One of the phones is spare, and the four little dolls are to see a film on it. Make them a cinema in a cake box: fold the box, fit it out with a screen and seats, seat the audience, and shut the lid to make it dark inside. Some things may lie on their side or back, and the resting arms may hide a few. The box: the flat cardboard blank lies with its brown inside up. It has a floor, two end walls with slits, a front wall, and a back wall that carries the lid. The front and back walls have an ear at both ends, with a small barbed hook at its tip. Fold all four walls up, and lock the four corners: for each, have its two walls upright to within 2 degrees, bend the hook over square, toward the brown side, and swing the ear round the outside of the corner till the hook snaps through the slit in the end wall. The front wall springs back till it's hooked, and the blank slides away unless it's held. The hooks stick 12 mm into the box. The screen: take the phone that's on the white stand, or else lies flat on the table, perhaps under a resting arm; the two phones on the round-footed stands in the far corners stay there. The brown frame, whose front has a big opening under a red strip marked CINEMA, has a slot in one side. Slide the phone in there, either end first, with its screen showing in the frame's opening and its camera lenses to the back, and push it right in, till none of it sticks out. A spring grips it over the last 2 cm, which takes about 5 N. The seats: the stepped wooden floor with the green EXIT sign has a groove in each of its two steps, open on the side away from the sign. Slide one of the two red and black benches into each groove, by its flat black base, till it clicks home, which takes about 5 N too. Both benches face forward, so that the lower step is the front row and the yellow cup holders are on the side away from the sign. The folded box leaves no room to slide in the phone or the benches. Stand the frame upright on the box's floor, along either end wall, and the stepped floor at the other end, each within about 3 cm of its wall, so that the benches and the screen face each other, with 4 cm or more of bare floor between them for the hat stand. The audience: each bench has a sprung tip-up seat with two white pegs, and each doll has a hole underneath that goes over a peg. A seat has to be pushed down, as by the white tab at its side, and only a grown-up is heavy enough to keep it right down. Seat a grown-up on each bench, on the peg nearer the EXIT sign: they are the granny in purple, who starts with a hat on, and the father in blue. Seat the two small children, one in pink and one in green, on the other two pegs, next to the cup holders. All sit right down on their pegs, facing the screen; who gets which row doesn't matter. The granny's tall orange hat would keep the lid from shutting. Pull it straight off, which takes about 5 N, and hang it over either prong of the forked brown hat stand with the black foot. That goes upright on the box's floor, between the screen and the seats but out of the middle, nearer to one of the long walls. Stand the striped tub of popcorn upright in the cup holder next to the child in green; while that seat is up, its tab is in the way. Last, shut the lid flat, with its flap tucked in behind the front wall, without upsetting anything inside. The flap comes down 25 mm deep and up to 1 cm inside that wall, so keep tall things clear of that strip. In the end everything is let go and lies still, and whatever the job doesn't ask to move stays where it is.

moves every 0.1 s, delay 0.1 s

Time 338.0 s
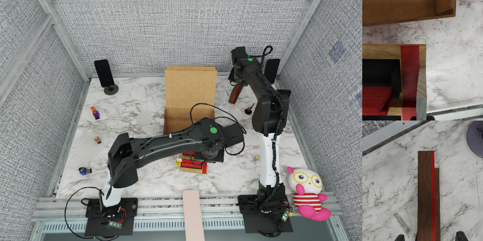C556 R573685439527582551589500454039 L524676327509598515599494484006

L455475511499525506495
L458486512499528506495
L461493510499531505495
L463496510499532505495
L467495511500533503495
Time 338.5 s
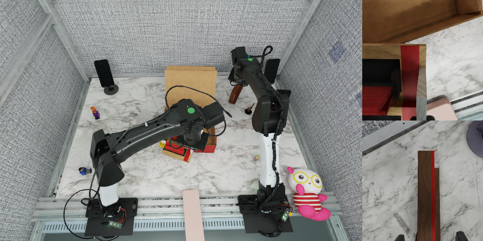C556 R573685439527582551589500454039 L506668335506599510591499458006

L470495512500533502495
L475494513501533501495
L480494513501534500495
L485495513502534499495
L489495514503534499495
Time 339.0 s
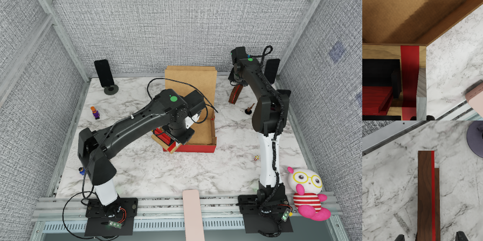C556 R573685439527582551589500454039 L495667341506600507573500432006

L493495514503533498495
L497494516504533497495
L502494517505532496495
L507494519505532496495
L511495522506532495495
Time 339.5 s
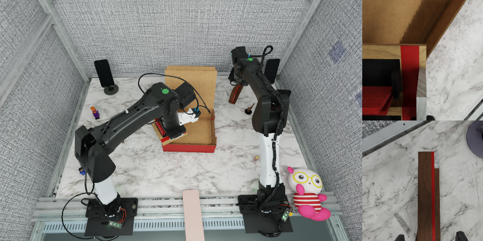C556 R573685439527582551589500454039 L490667347509599505542501409006

L514497524506532495495
L513503524506532495495
L515505525506532495495
L514511521504525496495
L514514517503518496495
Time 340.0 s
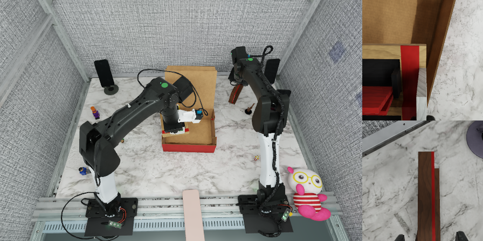C556 R573685439527582551589500454039 L491669353512599503513501401006

L514514513502512497495
L512514510501509497495
L510515508500506498495
L509515507500505498495
L508514507500504498495
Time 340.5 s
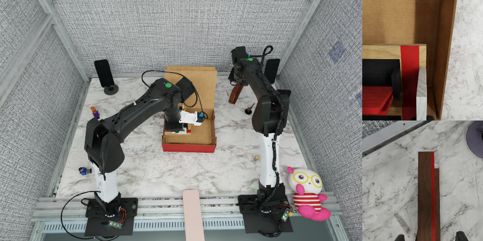C556 R573685439527582551589500454039 L492674356512599501501501400006

L508513507500504498495
L508513507500504498495
L508513507500503498495
L508510506500503498495
L507507505500502497495
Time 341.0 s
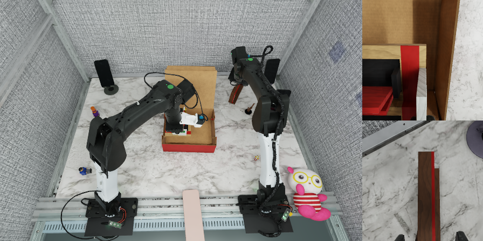C556 R573685439527582551589500454039 L493677356510599500498500400006

L507505505501502497495
L507504505501502497495
L507504504501502497495
L507503504501502497495
L506503503
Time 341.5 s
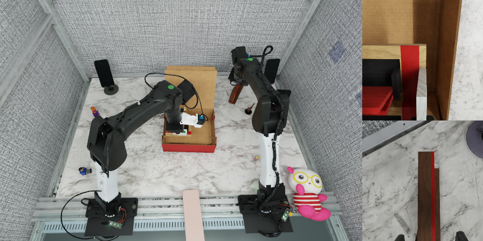C556 R573685439527582551589500454039 L493678357512599500497500400006

L504503502
L503503501
L501502501
hold
hold
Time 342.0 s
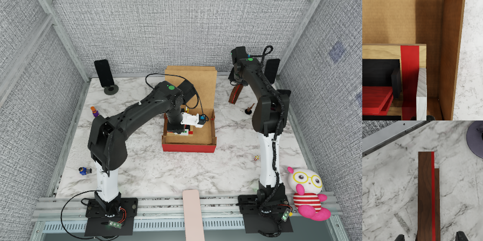C556 R573685439527582551589500454039 L494679358513599500496501400006

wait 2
L500508500
L500517500
L500525500
L501526501
L504525504
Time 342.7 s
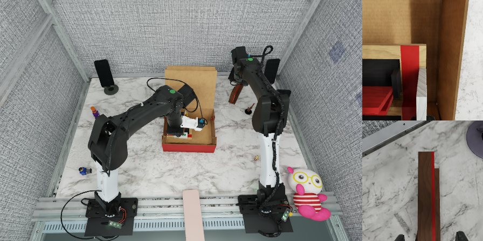C556 R573685439527582551589500454039 L493685357511599498496499400006

L505525505
L505524505
L504523505
L503518505
L503514504
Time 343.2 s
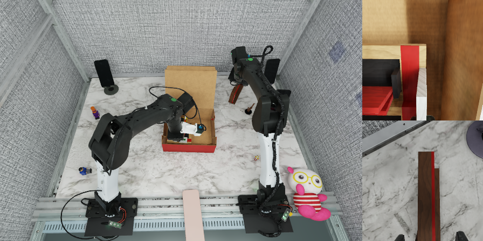C556 R573685439527582551589500454039 L493695357512599499496499400006

L502512504
L501511503
L500511502
L500509502
L501509501
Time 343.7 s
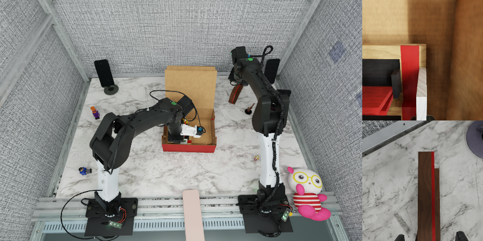C556 R573685439527582551589500454039 L494700357513599500496500400006

L501509501
L501508501
L500506501
L501503501
L500502500
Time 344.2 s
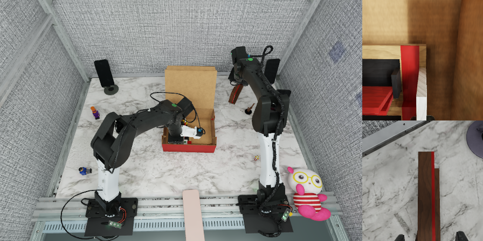C556 R573685439527582551589500454039 L494703358513599500496501400006

hold
hold
hold
L500501499499500501514
L500501499499500501513
L500501499499500501510
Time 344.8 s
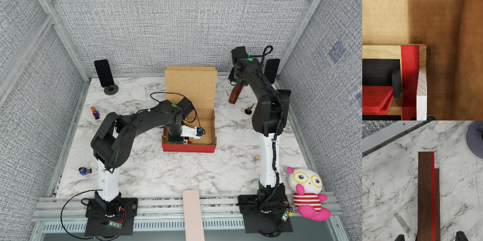C556 R573685439527582551589500454039 L494703358513599500496501400012

hold
hold
hold
L500483500
L500468500
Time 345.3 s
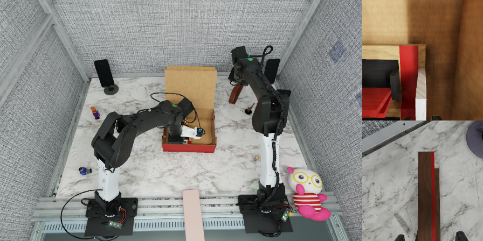C556 R573685439527582551589500454039 L494703358513599500496500400017

L500455500
L498449497
L495462494
L494475492
L493485492
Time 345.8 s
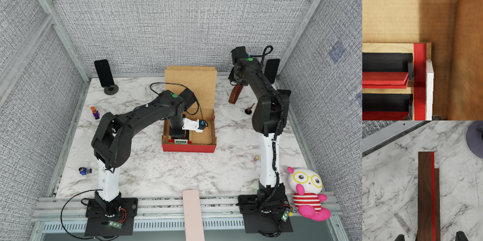C556 R573685439527582551589500454039 L495692359513599500496500400017

L495487494
L497487497
L498487498
L499488499
L500491500
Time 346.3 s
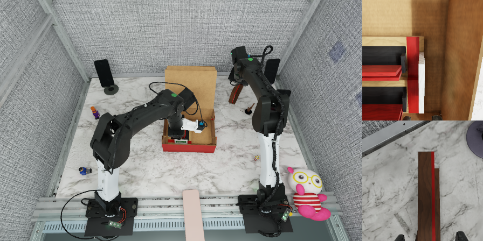C556 R573685439527582551589500454039 L494690358512599498496499400017

L500496500
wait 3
R501508503
R502514504
R501518505
R501517505
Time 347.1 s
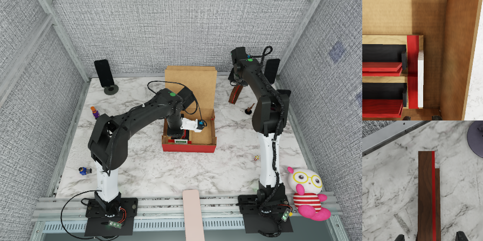C556 R573686439527582551589500454039 L494688357512599499496500400017

R501515507
R501516507
R502519506
R503522505
R503522505
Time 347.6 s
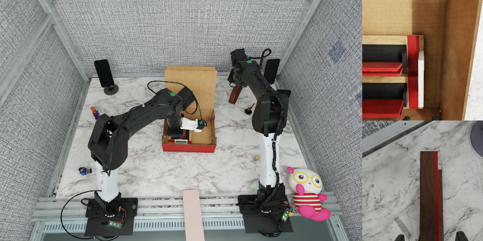C556 R573688440526581552589501454039 L494688357512599499496500400017

R503522505
R503522505
R504523504
R504523503497500499500
R504523502496500499500
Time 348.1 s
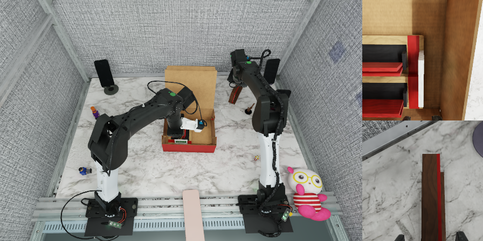C556 R573688441526580554589502454039 L494688357512599499496500400017

R503524502496500499500
R503523502496500499489
R504523502496500499489
R503520501497500500494
R502510502
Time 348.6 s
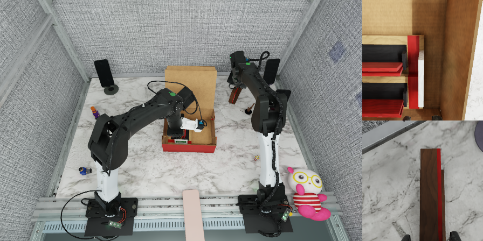C556 R574694441527582551589499454030 L494688357512599499496500400017

hold
R499497502
R498498501500500500492
R499498500500500500492
R499498500500500500495
